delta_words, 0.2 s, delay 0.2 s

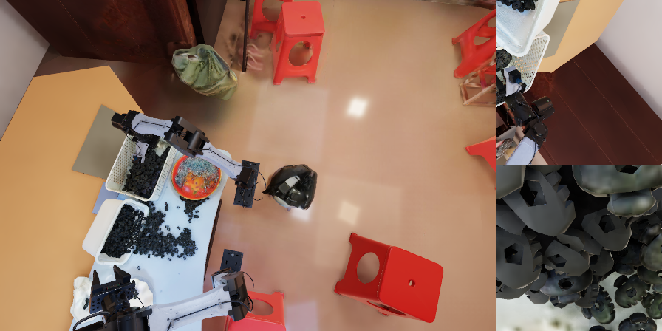R -444 1084 429, -6 100 2, -95 -7 31, 30. L -398 758 -81, -59 46 66, -74 -63 -22, 47. Camera 1115, 0 96 29, 100 0 0

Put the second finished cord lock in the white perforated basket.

R left 5 up 93 near 19 tipnear 2 ccw 1 tipleft 4 open 27 L right 0 tipaway 0 open 1
